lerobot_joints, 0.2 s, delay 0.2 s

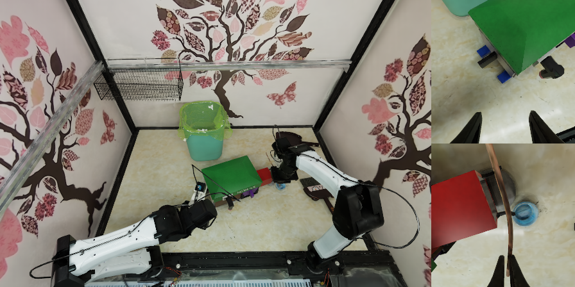R joints 17 95 73 -62 2 14, 306 -221 107, 11 -1 -99, 3 -100 1, 8. L joints -66 56 47 -51 -28 -41, 164 122 165, 60 -21 -77, -32 -95 1, 54. Camera -124 62 889, 64 0 -76, -2 -100 -1
{"right_j1.pos": 16.6, "right_j2.pos": 94.6, "right_j3.pos": 72.9, "right_j4.pos": -62.0, "right_j5.pos": 2.1, "right_j6.pos": 14.5, "right_grip.pos": 8, "left_j1.pos": -66.4, "left_j2.pos": 56.3, "left_j3.pos": 46.8, "left_j4.pos": -51.4, "left_j5.pos": -27.7, "left_j6.pos": -41.1, "left_grip.pos": 58}

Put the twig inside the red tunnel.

{"right_j1.pos": 15.9, "right_j2.pos": 95.9, "right_j3.pos": 73.6, "right_j4.pos": -63.1, "right_j5.pos": 1.0, "right_j6.pos": 13.3, "right_grip.pos": 0, "left_j1.pos": -66.4, "left_j2.pos": 56.3, "left_j3.pos": 46.8, "left_j4.pos": -51.4, "left_j5.pos": -27.7, "left_j6.pos": -41.1, "left_grip.pos": 59}
